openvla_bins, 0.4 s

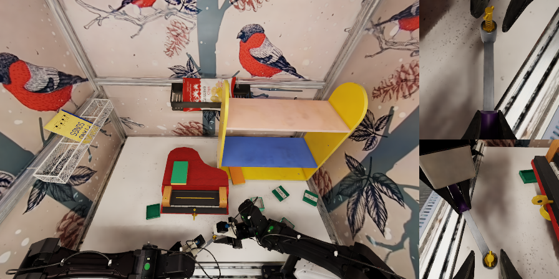R 27 388 684, -86 40 32, -9 -73 68, 28. L -65 444 663, 46 31 83, 57 62 -55, 18. Camera 875, 2 -67 -75

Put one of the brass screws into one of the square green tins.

129 127 128 128 128 128 75 128 128 128 128 128 128 0
